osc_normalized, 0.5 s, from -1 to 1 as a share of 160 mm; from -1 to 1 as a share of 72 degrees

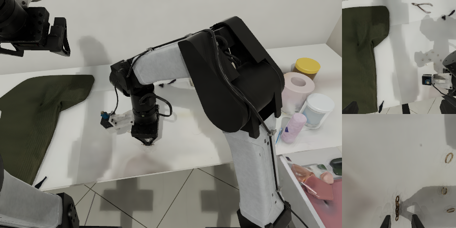R 270 51 26, 1 1 -100, 100 -2 1, 25. L 279 243 305, 48 -1 -88, -1 -100 0, 94. Camera -130 -22 560, 68 1 -73, 1 -100 -1

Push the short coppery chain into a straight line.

[-0.006, -0.002, -0.003, 0.000, -0.001, -0.004, 0.48, 0.000, 0.000, 0.000, 0.000, 0.000, 0.000, -1.00]
